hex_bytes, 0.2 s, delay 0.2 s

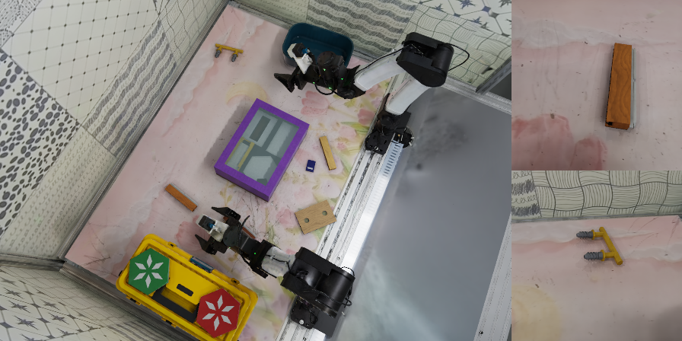R 97 1062 711, -81 31 51, 53 -2 85, 88. L -147 1113 192, -75 45 48, 50 -8 86, 88. Camera 1189, 0 95 31, 100 0 0

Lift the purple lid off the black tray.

7A07517A79DE7CB6291F28028F77D86457D0A5C236
